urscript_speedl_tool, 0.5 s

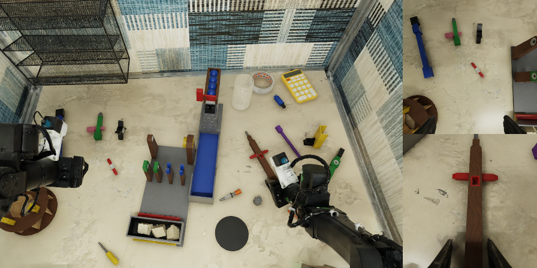R 215 807 289, -30 71 64, 91 0 42, 41. L -330 622 260, 5 87 49, 100 0 -10, 78. Camera 827, -1 87 49, 100 1 0

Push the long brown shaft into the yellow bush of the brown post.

speedl(in_tool([-0.002, 0.001, 0.000, 0.00, 0.00, 0.00]), a=5) # right
rq_move(144) # right
speedl(in_tool([0.000, 0.000, 0.000, 0.00, 0.00, 0.00]), a=5) # left
rq_move(44) # left
